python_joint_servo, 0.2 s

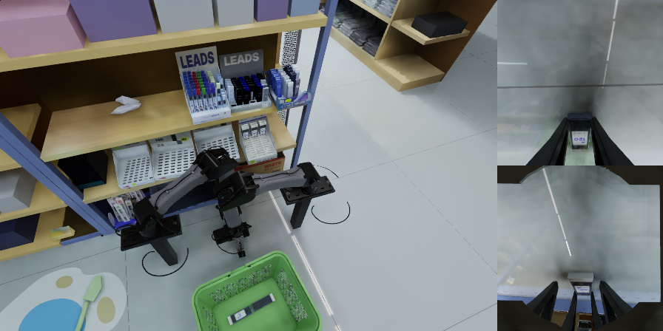R joints 93 169 74 1 21 -85, 41 -10 20, 36 -6 -93, 4 100 -5, 63. L joints -68 168 78 1 4 -71, 117 -4 15, -6 -2 -100, 4 -100 2, 32. Camera -455 80 1191, 59 -18 -79, -29 -96 0
right.servo_j([1.626, 2.948, 1.296, 0.011, 0.369, -1.475])
right.gripper.move(0.063)
left.servo_j([-1.192, 2.934, 1.362, 0.010, 0.070, -1.237])
left.gripper.move(0.032)

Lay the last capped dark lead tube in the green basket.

right.servo_j([1.656, 2.868, 1.260, 0.005, 0.314, -1.464])
right.gripper.move(0.064)
left.servo_j([-1.194, 2.955, 1.353, 0.021, 0.064, -1.240])
left.gripper.move(0.000)
